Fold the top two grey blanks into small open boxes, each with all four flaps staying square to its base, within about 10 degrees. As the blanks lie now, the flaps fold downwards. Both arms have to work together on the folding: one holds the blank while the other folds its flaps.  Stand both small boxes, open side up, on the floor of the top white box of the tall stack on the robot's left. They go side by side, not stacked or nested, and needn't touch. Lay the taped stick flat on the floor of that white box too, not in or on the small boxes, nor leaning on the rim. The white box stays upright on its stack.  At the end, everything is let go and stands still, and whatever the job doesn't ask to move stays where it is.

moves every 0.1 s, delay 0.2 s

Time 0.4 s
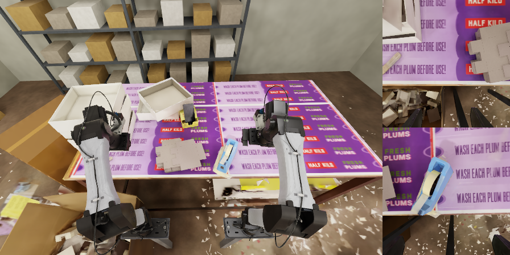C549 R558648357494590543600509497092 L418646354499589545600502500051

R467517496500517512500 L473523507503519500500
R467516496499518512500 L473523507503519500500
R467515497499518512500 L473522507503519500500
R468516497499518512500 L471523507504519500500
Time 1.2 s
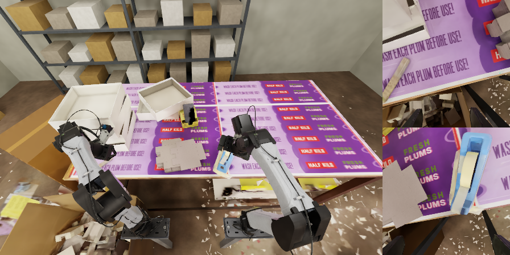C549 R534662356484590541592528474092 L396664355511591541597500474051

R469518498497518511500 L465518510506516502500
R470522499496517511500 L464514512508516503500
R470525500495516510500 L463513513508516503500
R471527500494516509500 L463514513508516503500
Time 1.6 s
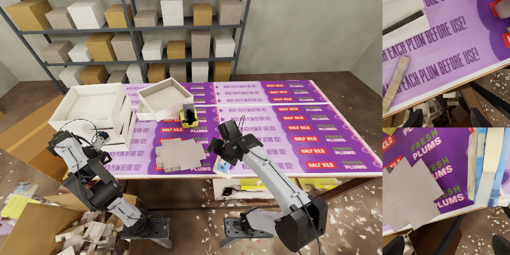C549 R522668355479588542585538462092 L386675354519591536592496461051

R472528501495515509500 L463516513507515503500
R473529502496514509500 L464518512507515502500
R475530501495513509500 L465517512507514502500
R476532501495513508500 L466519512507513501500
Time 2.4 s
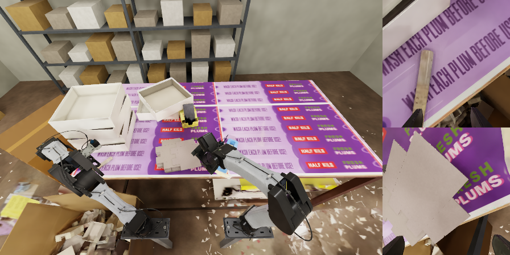C549 R503687357471587540567548443092 L365693359528590533579497439051

R488515501498506504500 L482505510507506501500
R488516501498505504500 L482505510507506501500
R490516500497505503500 L484507508506505500500
R492512499498504503500 L486505508505504499500
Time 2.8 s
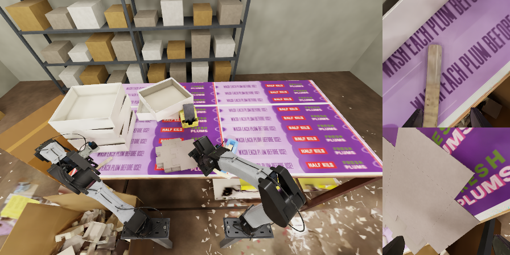C549 R498693357469587539561550438092 L359698360531589533575498434051

R492510499498503502500 L488503507505503500500
R493509499498503502500 L488502508506503500500
R492509499498503502500 L489501507506502500500
R492508499499502502500 L488502507505502500500
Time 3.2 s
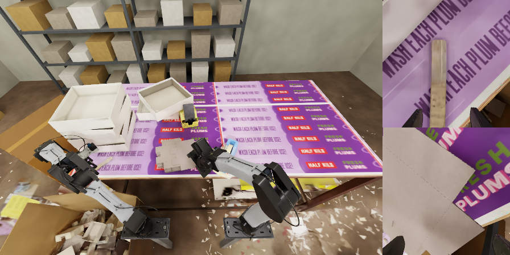C549 R496697358469587539558550435092 L356702361533589531572498431051

R493508499499502502500 L490502506505502500500
R495506498 L492500506505501500500
R496504498 L494498504505501500500
R497503498 L494496504505500500500
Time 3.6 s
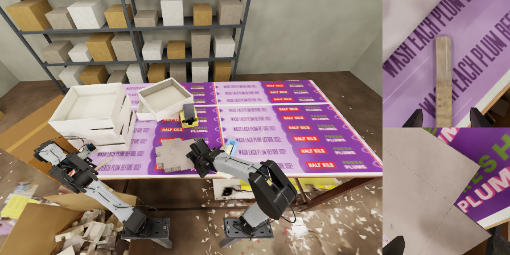C549 R495699358468586539556550434092 L354703362534589531570498429051

R497502499 L494496504504500500500
R497502499 L495497505504500499500
R497502499 L495497505504500499500
R498502499 L497498503504499499500
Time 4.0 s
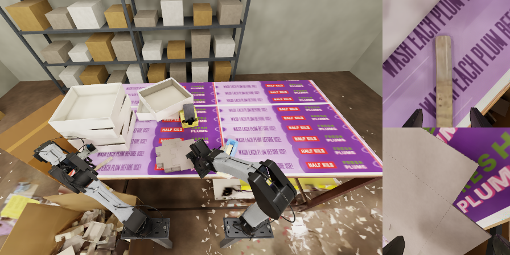C549 R495699358468587539556550434092 L354703362534589532570499428051

L498499502
L499499502
hold
hold
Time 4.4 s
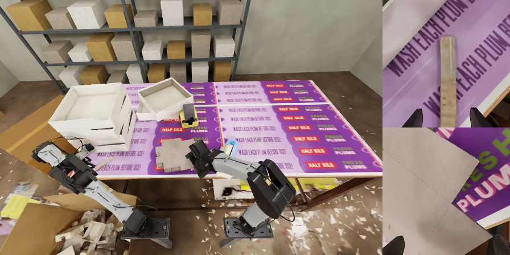C549 R494699358468587538555550433092 L353703363535587534570500429051

hold
hold
R498506503 L501515500499500500500
R496512505 L502530500498500499500
R497513504 L506530498497500497500
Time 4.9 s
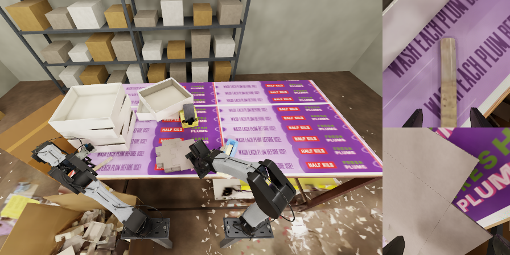C549 R494700358468587538555550433092 L353703363535587535571500429051

R498515503 L507528497497500496500
R497515505 L506525498497500497500
R498520503 L507523497497500497495
R499522501 L509523495496500496495
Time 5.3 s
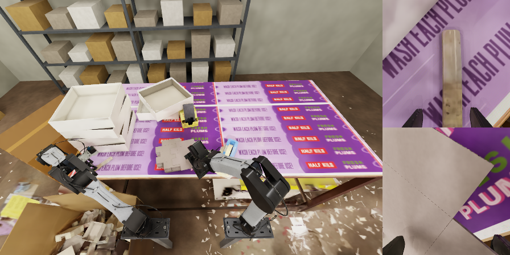C549 R492704360467586539555551433092 L352710363534587536571501429051

R503527498 L509523494496500496500
R505534494496500497500 L509523495495500496500
R508532491494500495500 L509523494495500496500
R511531487493500493500 L510526493494500495500
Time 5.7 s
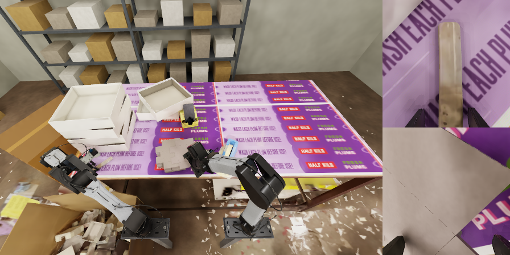C549 R489706363463582544552557436092 L353715363536587535571500429046

R509531485492500493500 L510525493494500495481
R506531484492500493500 L510525493494500495481
R503530483491500493500 L510525492494501495490
R501530482491499493500 L509525491493501496500
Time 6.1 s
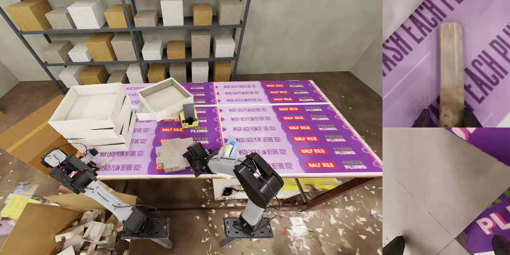C549 R488706364462581546551559437092 L353715364536586536571500429032

R498529483491498493500 L509525491493501496500
R498529482491497493500 L509525491493501496500
R498529481490497494500 L509525491493501496500
R500529480490496494500 L509525491493501496488
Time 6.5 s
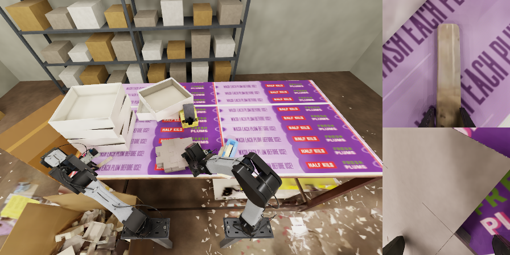C549 R487706365464580548549560437092 L353715364536586536571500429027

R501529480490496494500 L509525491493501496488
R502529480490495495500 L509525491492501496491
R502529480490495495500 L509524491492501496492
R502529480489495495500 L508524491493501497492
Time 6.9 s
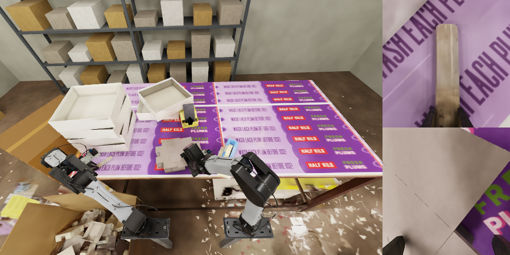C549 R486706365466580549549560436092 L353715364536586537571500429024

R502529480489495495500 L507524491493501497490
R502529480489495495500 L509525490492501496490
R502529480489495495500 L509524490492501496490
R502529480489495495500 L508524490493501497490
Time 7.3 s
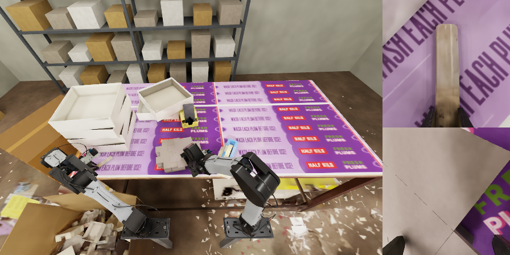C549 R486706365466580549549560436092 L353715364536586537571500429024

R502529480489495495500 L508525491493501497490
R502529480489495495500 L509525490492501496490
R502529480490495495500 L509524490492501496490
R502529480490495495500 L508524490493501496490
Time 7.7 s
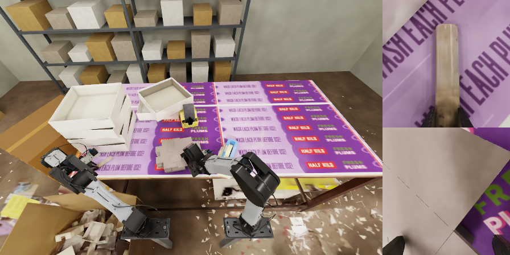C549 R486706365466580549549560436092 L353715364536586537571500429024

R502529480489495495500 L508525491493501497490
R500527476489495495500 L509511484494496496490
R497525472489495495500 L512498477496492494490
R494523469489494495500 L513485471497488493490
R494523469489493495500 L508485476497489495490
R491522468489492496500 L503472479499488498490
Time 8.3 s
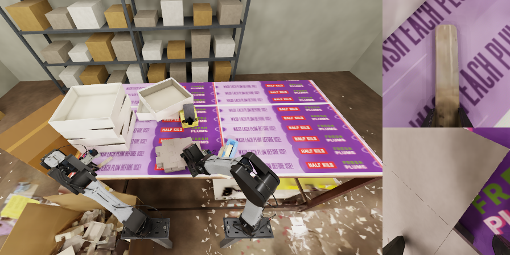C549 R486706365467580550548560436092 L355715362538584538573499432024

R488522468489492496500 L502459482501486499490
R485521466489491496500 L501446481503484500490
R487521469488491497500 L496448490505487503490
R486522471489492497500 L497443495507486503490
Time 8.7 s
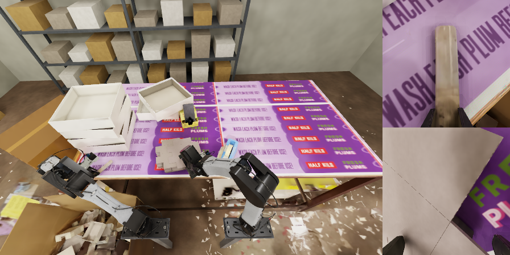C549 R484706363469580551548559435092 L358713353540583540580490441024

R483521472489492497500 L501442497507485500490
R481521472489492497500 L503440496507483498490
R480521472489492498500 L503435498507481497490
R480521473489492498500 L504433500507480496490
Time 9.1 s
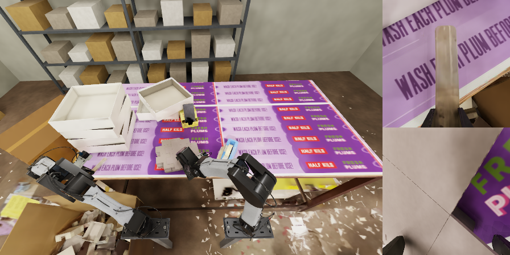C549 R480706361469581550548559435092 L357701350534582547587492452024

R481521473489492498500 L505438503507482496490
R480521473490492497500 L504438504507481496490
R479521473490492497500 L503435504507480495490
R481521474490492497500 L503436504507481496490
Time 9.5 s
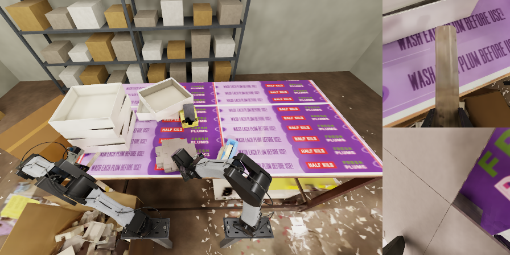C549 R475706359469581550548559435092 L357688350529578555594488467024

R487521476490492497500 L501431505508481498490
R492521478490492497500 L501428505508480498490
R495521478490492497500 L502431504508481498490
R495521478490492497500 L503430504508480497490
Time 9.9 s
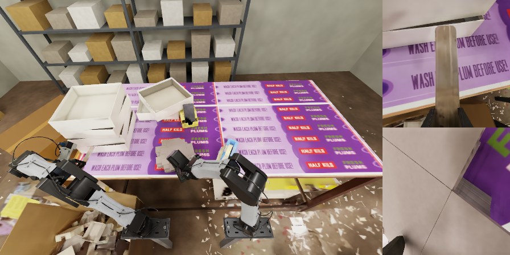C549 R471706358468581550548559435092 L358677351525575561597482483024

R495521478490492497500 L504429504508480496490
R495521478490492497500 L505434503507482497490
R495521478490492497500 L506432505508481497490
R495521479490492497500 L508431507508480496490
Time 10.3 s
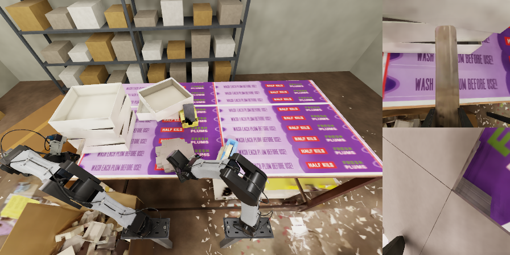C549 R471706358468581550548559435092 L357664352517572567597476501024

R495521478490492497500 L509437507508482496490
R495521478490492497500 L510436511509481496490
R495521479490492497500 L512435516509480495490
R495521479490492497500 L513442515508485496490
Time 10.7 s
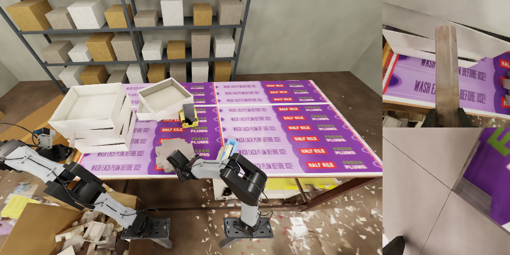C549 R471706358468581550548559435092 L356652353508569572593470519024

R495521478490492497500 L515442518509483495490
R495521479490492497500 L513442521509481495490
R495521479490492497500 L514450516508484496490
R495521478490492497500 L515450519508483495490
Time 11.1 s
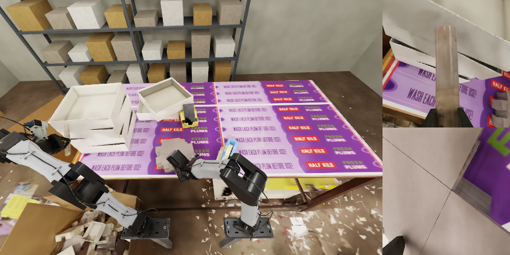C549 R471706358468581550548559435092 L356642359501565576587462532024

R495521479490492497500 L513450524509481494490
R495521479490492497500 L513455520508484496490
R495521478490492497500 L514458523508483494490
R495521479490492497500 L512460526509482494490
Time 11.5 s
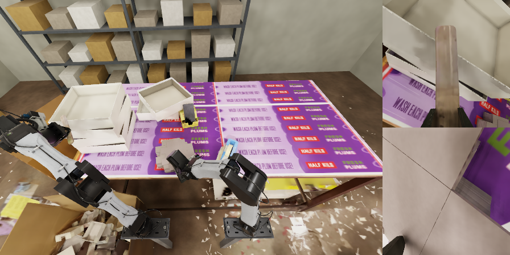C549 R471706358468581550548559435092 L357635369494561579578453542024

R495521478490492497500 L512460526509483496490
R495521478490492497500 L513465528509483494490
R495521479490492497500 L510469530510483494490
R495521479490492497500 L508472534511483493490
